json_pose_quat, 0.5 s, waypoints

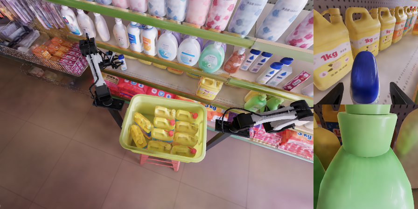R 259 -736 79, 99 -2 -14, -2 -100 0, 62. L 433 491 117, 59 -80 -12, -81 -59 -2, 70. Camera -407 -17 1077, 45 10 -89, 22 -98 0
{"right": {"position": [0.259, -0.736, 0.079], "rotation": [0.006, 0.756, -0.008, 0.655], "gripper": 0.062}, "left": {"position": [0.433, 0.491, 0.117], "rotation": [0.292, 0.665, -0.345, 0.595], "gripper": 0.070}}

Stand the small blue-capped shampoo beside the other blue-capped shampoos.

{"right": {"position": [0.257, -0.735, 0.070], "rotation": [0.008, 0.762, -0.024, 0.647], "gripper": 0.022}, "left": {"position": [0.432, 0.483, 0.106], "rotation": [0.293, 0.677, -0.336, 0.585], "gripper": 0.030}}
